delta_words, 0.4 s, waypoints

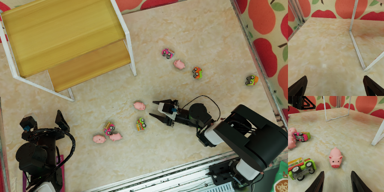R 41 733 86, -92 28 29, 30 1 95, 47. L -364 693 47, -29 42 86, 95 -1 33, 94. Camera 769, 0 98 19, 100 0 0

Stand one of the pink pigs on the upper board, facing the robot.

R left 5 up 4 near 1 tipaway 1 ccw 1 tipleft 1 close 1
